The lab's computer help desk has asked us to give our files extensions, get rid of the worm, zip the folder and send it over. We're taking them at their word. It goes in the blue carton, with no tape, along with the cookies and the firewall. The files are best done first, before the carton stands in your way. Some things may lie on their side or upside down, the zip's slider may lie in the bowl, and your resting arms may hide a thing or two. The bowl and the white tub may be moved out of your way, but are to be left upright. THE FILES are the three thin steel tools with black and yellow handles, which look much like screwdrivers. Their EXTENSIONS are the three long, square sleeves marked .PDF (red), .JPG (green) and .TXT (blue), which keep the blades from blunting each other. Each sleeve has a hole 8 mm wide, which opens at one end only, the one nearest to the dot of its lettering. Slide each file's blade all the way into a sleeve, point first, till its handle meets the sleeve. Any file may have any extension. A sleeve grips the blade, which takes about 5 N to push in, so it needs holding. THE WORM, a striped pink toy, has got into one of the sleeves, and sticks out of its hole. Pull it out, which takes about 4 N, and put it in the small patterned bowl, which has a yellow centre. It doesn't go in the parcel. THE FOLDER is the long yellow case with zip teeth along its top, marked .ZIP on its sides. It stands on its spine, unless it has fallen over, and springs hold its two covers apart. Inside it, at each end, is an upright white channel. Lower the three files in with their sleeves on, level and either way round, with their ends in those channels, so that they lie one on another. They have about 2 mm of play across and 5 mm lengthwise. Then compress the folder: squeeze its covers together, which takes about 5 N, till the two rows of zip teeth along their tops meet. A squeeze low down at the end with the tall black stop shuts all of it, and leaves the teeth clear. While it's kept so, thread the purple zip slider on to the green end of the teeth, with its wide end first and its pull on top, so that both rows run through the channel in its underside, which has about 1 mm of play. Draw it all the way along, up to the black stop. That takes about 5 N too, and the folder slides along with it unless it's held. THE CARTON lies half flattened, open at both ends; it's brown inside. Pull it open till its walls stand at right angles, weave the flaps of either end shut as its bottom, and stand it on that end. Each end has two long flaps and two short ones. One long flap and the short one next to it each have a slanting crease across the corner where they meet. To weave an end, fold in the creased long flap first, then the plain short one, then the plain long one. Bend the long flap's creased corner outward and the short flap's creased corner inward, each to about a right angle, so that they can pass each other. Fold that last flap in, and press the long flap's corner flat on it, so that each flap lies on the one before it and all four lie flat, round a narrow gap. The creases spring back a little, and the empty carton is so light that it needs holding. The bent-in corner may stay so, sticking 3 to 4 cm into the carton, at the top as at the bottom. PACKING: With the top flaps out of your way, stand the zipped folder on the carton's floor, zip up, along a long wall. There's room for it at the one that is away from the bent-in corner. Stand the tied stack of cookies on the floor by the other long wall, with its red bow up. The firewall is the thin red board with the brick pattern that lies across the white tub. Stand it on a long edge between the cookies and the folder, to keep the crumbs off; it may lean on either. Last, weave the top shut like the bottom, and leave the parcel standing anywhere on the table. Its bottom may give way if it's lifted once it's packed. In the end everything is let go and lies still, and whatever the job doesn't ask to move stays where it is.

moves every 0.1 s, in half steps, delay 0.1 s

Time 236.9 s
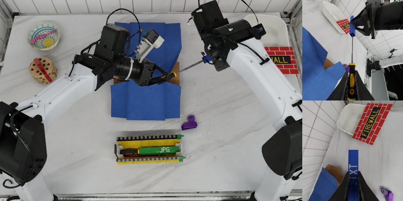C566 R550671369532584544541530414019 L509674344590543499532432434015

R439510483494490514490 L553480531513498495490
R441510483494490514490 L557480535512500493490
R453508489495494512490 L554480535511500494490
R460506492497496511490 L552480534511500494490
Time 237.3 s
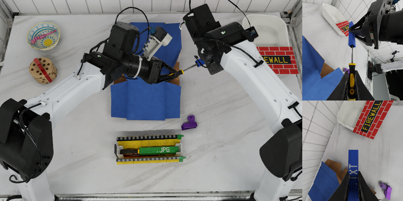C566 R544671366529585544543529415019 L515674347590543501533433433015

R463504495498496510490 L551478532509500495490
R463504495498496510490 L550478530509500495490
R460504494497496508490 L550478530509500495490
R460506492497496508490 L549478528509500495490
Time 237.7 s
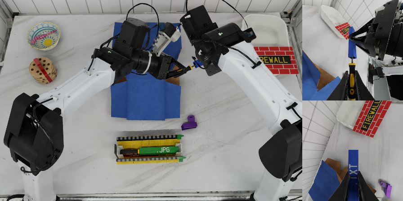C566 R543671365529585544543530415019 L521674350590543501533433433015

R451508489495492512490 L543476525512500493490
R451512489494492514490 L532478522512498493490
R447514490493490517490 L526480520512498493490
R445514491491490518490 L525478518512498493490
